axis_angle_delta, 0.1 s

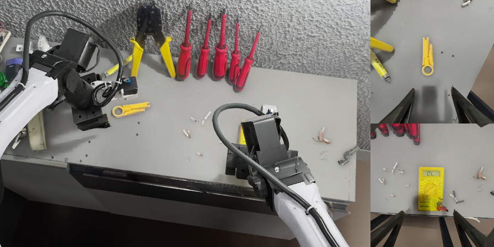R 349 -157 84, 40 4 -92, 10 -100 -1, 92. L 401 195 54, 9 -28 -96, -92 -40 3, 65. Camera 76 -56 1023, 32 6 -94, 19 -98 0

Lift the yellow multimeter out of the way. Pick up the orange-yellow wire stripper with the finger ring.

right position: 0.1 0.1 -0.3; rotation: -0.75 -0.49 -0.45 0.9
left position: 0.9 -0.8 0.6; rotation: -0.63 -0.56 -0.54 2.8; gripper: 6.4
